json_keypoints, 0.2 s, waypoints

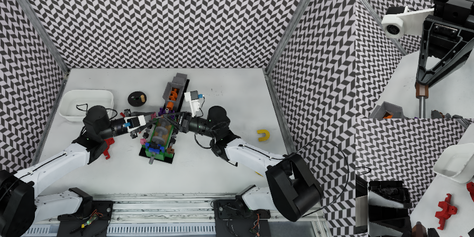R 280 -14 241, 35 94 -3, 56 -23 -80, 12. L 273 43 242, 36 -93 -8, -81 -27 -52, 24. Camera -119 -39 880, 52 -1 -85, -1 -100 1
{"right": {"points": [238.3, -126.5, 244.5, 271.0, -10.3, 253.8, 288.9, -17.7, 228.3]}, "left": {"points": [230.1, 154.8, 251.7, 255.0, 37.2, 230.8, 290.8, 49.0, 254.0]}}

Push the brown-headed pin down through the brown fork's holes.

{"right": {"points": [238.0, -127.4, 245.0, 273.4, -12.4, 249.8, 284.8, -17.0, 234.0]}, "left": {"points": [222.8, 166.3, 250.1, 245.5, 48.4, 227.8, 282.2, 59.7, 251.6]}}
